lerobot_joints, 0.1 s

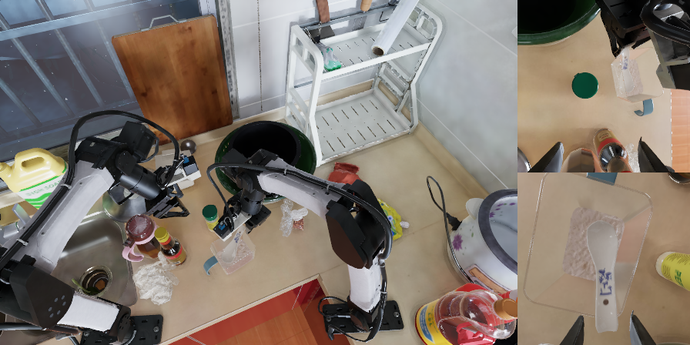R joints 44 110 89 -66 -17 -91, 233 -13 95, -18 25 -95, 71 71 6, 36. L joints -20 88 85 -78 30 46, 251 133 210, -2 -51 -86, -93 -32 21, 59. Camera -112 -47 875, 55 -2 -83, -5 -100 -1
{"right_j1.pos": 44.0, "right_j2.pos": 110.2, "right_j3.pos": 89.4, "right_j4.pos": -66.4, "right_j5.pos": -17.2, "right_j6.pos": -90.7, "right_grip.pos": 39, "left_j1.pos": -19.5, "left_j2.pos": 87.7, "left_j3.pos": 85.2, "left_j4.pos": -77.9, "left_j5.pos": 29.6, "left_j6.pos": 46.2, "left_grip.pos": 64}

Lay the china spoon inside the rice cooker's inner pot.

{"right_j1.pos": 44.0, "right_j2.pos": 110.2, "right_j3.pos": 89.3, "right_j4.pos": -66.4, "right_j5.pos": -17.2, "right_j6.pos": -90.6, "right_grip.pos": 39, "left_j1.pos": -22.3, "left_j2.pos": 81.9, "left_j3.pos": 85.2, "left_j4.pos": -78.8, "left_j5.pos": 19.6, "left_j6.pos": 29.0, "left_grip.pos": 64}
